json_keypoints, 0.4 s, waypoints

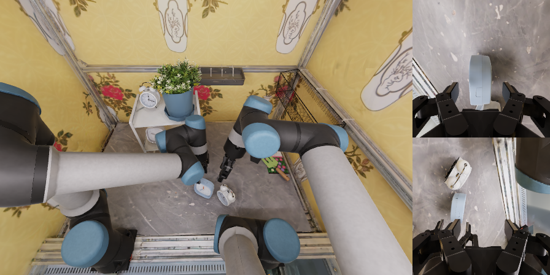R 211 -131 264, -26 31 -91, -90 27 34, 65. L 269 -52 121, -31 -7 -95, 86 -45 -25, 64. Camera -65 -63 799, 65 -2 -76, -2 -100 1
{"right": {"points": [242.1, -168.4, 374.1, 249.4, -142.3, 249.8, 172.9, -119.8, 279.0]}, "left": {"points": [306.6, -43.7, 234.3, 304.9, -70.9, 110.1, 232.7, -32.7, 131.4]}}

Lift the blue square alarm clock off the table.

{"right": {"points": [242.5, -168.6, 374.2, 249.6, -142.4, 249.8, 173.3, -119.9, 279.1]}, "left": {"points": [294.8, -46.5, 199.2, 292.8, -73.5, 74.8, 220.7, -35.3, 96.4]}}
